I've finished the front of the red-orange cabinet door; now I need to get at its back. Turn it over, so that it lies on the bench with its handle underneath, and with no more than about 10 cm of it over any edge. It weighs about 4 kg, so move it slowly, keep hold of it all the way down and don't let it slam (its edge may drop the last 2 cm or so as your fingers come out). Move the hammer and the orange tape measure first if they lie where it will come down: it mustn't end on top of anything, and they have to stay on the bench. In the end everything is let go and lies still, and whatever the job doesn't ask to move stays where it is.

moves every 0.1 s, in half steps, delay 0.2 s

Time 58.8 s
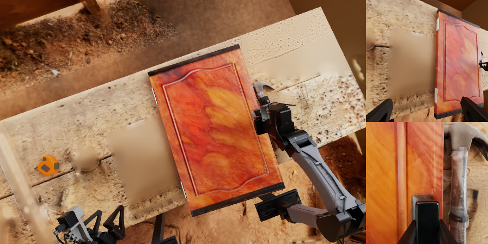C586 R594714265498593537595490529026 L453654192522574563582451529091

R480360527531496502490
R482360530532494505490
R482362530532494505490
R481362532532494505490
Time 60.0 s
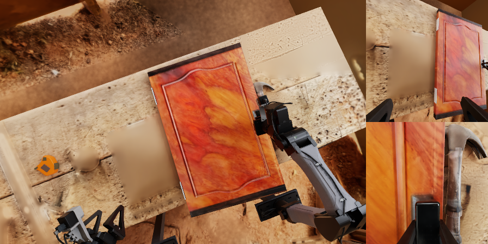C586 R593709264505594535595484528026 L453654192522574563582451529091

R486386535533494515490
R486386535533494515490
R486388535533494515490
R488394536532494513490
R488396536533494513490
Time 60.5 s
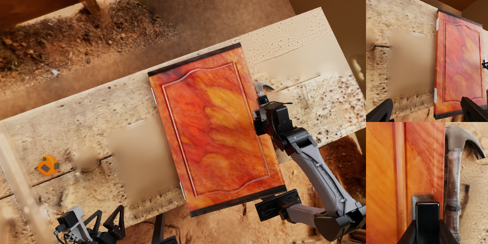C586 R593708264505594535595484528027 L453654192522574563582451529091

R488398536533494513490
R490398537533494513490
R490398537533494513490
R490400535532494513490
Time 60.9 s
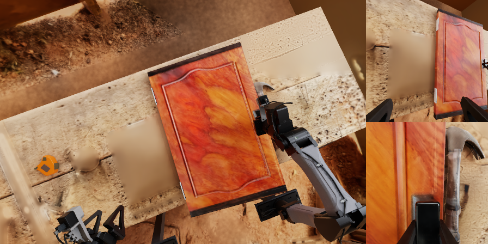C586 R593707264505594535595484528027 L453654192522574563582451529091

R490404535532496513490
R490404535532496513490
R491406533532496513490
R491408533532496513490
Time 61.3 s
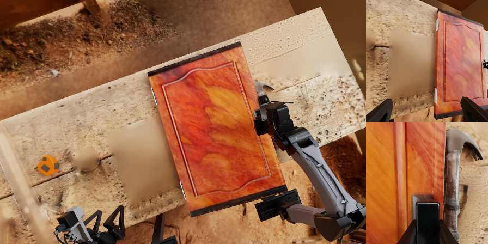C586 R593706264505594535594484529027 L453654192522574563582451529091

R491408533532496513490
R491408533532496513490
R491412533532496513490
R491420533530496512490
R494426532528498511490
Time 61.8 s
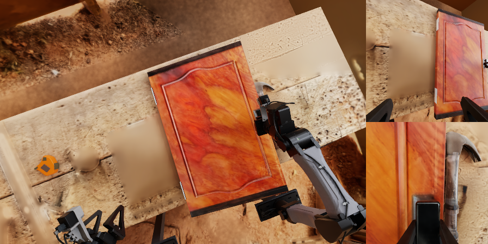C586 R592705264504593536594484529027 L453654192522574563582451529091

R494428532526498511490
R494428532526498511490
R492428531526498511490
R492432531526498511490
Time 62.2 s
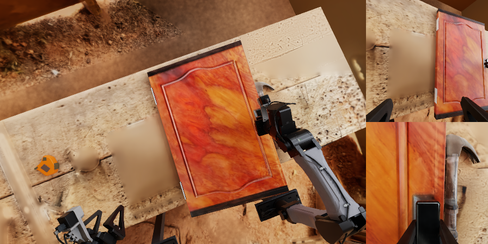C586 R592703264504593537594485529027 L453654192522574563582451529091

R492440529525498508490
R494446530523498508490
R494448530523500508490
R495448528521500507490
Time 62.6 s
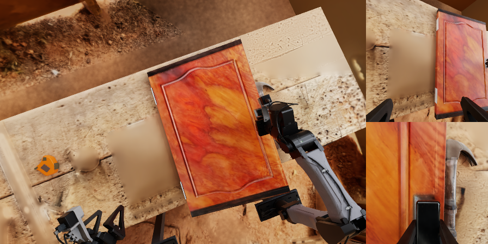C586 R591701264502592539594485530027 L453654192522574563582451529091

R495452528521500507490
R497454528521500507490
R497456528519500506490
R497458528519500506490
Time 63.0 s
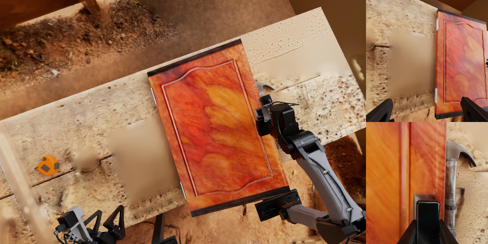C586 R591700264501592540594486530027 L453654192522574563582451529091

R497458528519500506490
R497460528519500506490
R499462527519500506490
R499464527518502504490
R499466527518502504490
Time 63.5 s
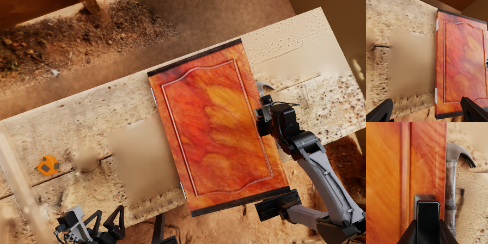C586 R591699264501592540594486531027 L453654192522574563582451529091

R499468527518502504490
R497468527517502506490
R497468527517502506490
R499468527517502506490
R499470527516502503490
R499470527516502503490
R499470527516502503490
R499470527516502503490
R499472527516502503490
R499474527516502503490
R500478525514502503490
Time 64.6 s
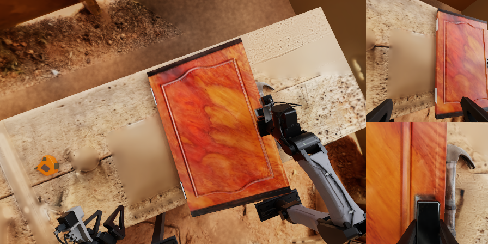C586 R591698265500591541594487531027 L453654192522574563582451529091

R501482523512502502490
R502488524512502502490
R503490522510504501490
R501490522510504501490
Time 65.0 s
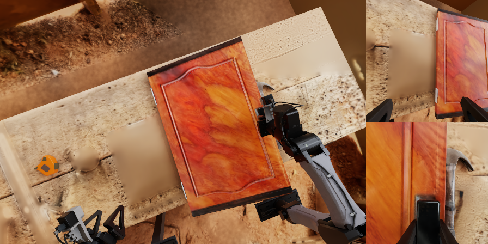C586 R590696265498590543594487531027 L453654192522574563582451529091

R502490520510504501490
R502490520510504501490
R505492523510504501490
R508492528510504501490
R513494532510502501490
R516498533510504501490
R521502537510504501490
R525508538508504501490
R529512539506506500490
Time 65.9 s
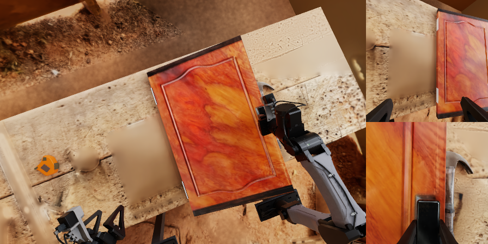C586 R591696266496590544594488532027 L453654192522574563582451529091

R535518539506508500490
R538524542504508499490
R542530544504510499490
R544534546504510499490
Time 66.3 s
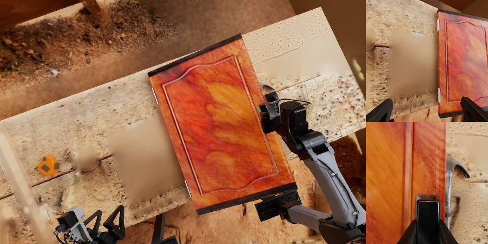C586 R592695269494589545593489534026 L453654192522574563582451529091

R544540546503512499490
R545544549503512499490
R545546549502512501490
R546548551500512500490
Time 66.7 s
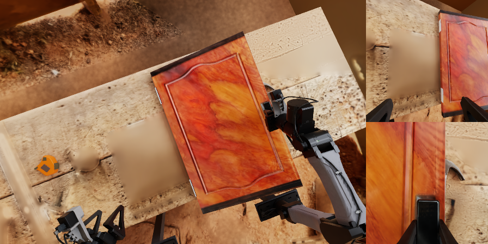C586 R596695271493588547593489535026 L453654192522574563582451529091

R547550554500514500490
R547550556500514500490
R547546556500514500490
R548542558502514501490
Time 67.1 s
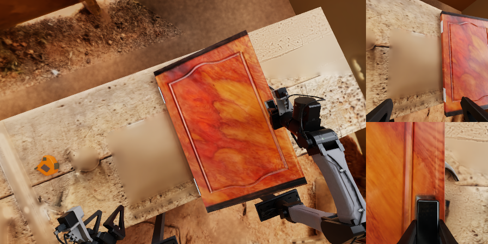C586 R600695273492588547593490536026 L453654192522574563582451529091

R550538557502514501490
R552536558502514501490
R554534558502514501490
R552534558504514501490
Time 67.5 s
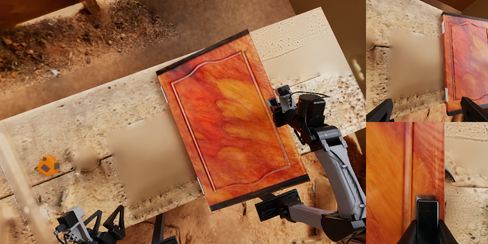C586 R603696275491588546593491537026 L453654192522574563582451529091

R553534556502514501490
R554534554501516503490
R551534555503516503490
R552534551503516503490
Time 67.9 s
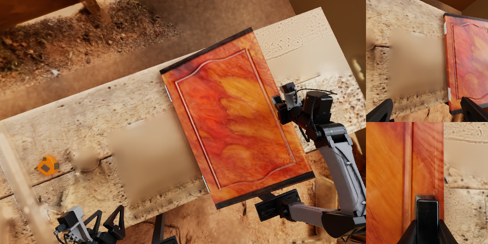C586 R608696278491588547592490538026 L453654192522574563582451529091

R554534552503516505490
R554534552503516505490
R556532555503514505490
R554532552503514505490
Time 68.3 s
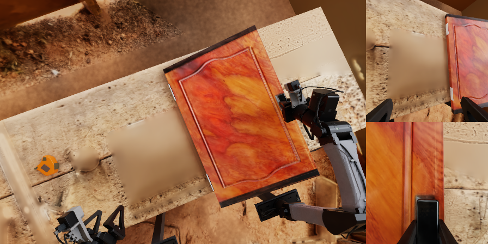C586 R613696280491588547592490538026 L453654192522574563582451529091

R554530552502514507490
R550532551502514507490
R547532548502514507490
R533536541499514508490
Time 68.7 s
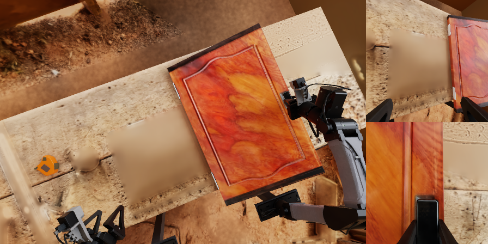C586 R618696282491588547592489538026 L453654192522574563582451529091

R520542534499514510490
R503550528494512513490
R493558521489510513490
R490566516487510515490
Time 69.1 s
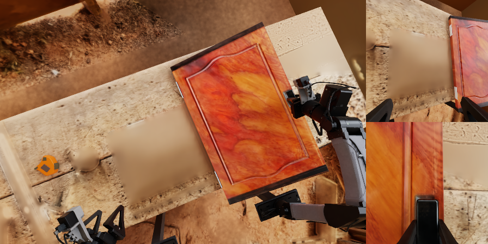C586 R620695283491587548592489538026 L453654192522574563582451529091

R488576511483510513490
R487586506480510514490
R487594500477510513490
R489604496474510514490
R489612490470510513490
R488620485468510513490
R486624478466510512490
R486622478466510512490
R486626474465510511490
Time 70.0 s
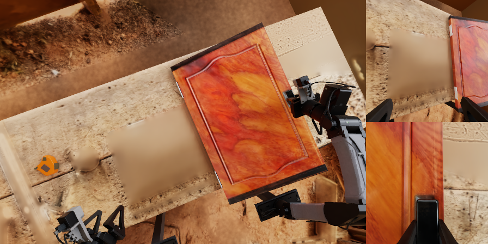C586 R621697283490588546592490538026 L453654192522574563582451529091

R484630471463510511490
R483632469463510511490
R484632467461510510490
R483636463461510510490
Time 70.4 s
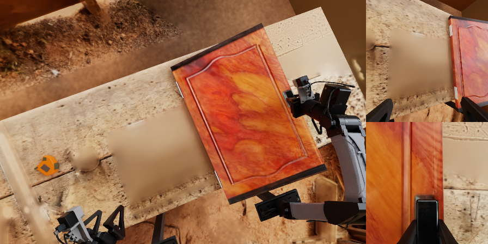C586 R621698284490588546592491538026 L453654192522574563582451529091

R482638460459510509490
R482636460459510509490
R482636460459510509490
R482634460460510507490
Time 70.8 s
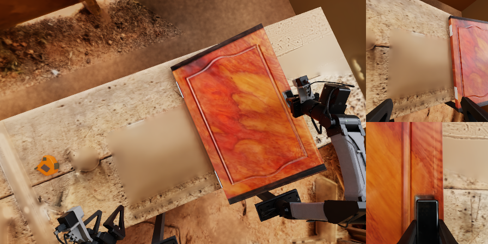C586 R621699284490589545592491537026 L453654192522574563582451529091

R482634460461510508490
R480632459461510508490
R480632459461510508490
R482628460461510508490
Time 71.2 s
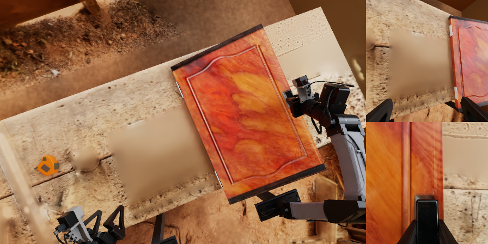C586 R622699284490589545592492537027 L453654192522574563582451529091

R482618458463510509490
R479604457466510507490
R477588456468508508490
R474574458470508509490
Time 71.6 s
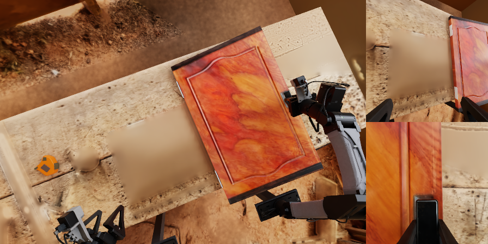C586 R623705284491590543593493536027 L453654192522574563582451529091

R476574458470508509490
R476574458470508509490
R476574458470508509490
R476574458470508509490
R476574458470508509490
R476572458470508509490
R476572458470508509490
R476572458470508509490
R476572458470508509490
R500500500500500500490
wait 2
R498504499
R498504499 L511504498
L523510495
L548522489500500500493
L568524485501498503493
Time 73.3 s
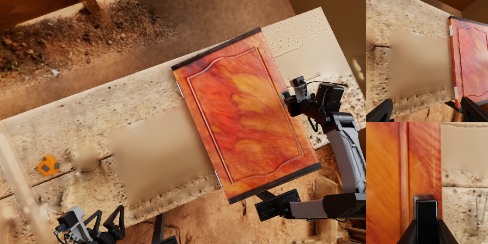C586 R623706284491590542593492536027 L453654192523575562582451529091

L557512488504496506500
L551508492506494508491
L550516496504492508491
L563530494502494507495
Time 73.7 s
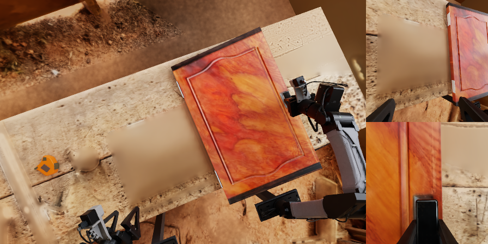C586 R623706284491590542593492536027 L465659188526576560582450528083

L542518495504492506500
L539514496506488506492
L542516499506488506492
L563526496504490506500
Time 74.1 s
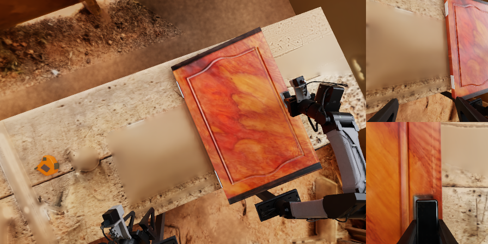C586 R623706284491590542593492536027 L476664186526577558583452527074

L540516499506490506500
L537514502507486504492
L541516503509486505492
L560526497506488506500
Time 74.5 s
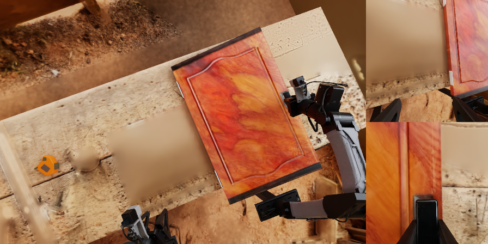C586 R623706284491590542593492536027 L486668183526579556584453526069

L540514501507486504500
L534512505509482503492
L538514506511482504491
L559524499509486503495
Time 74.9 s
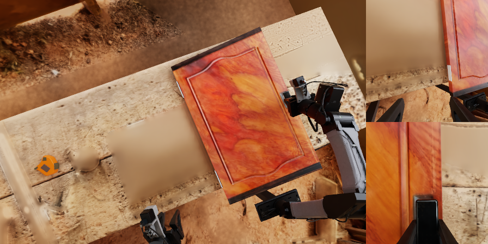C586 R623706284491590542593492536027 L497673181526580554585455526059

L540512505509486503500
L537510510512482502492
L543514510512482502492
L563526502508486503500
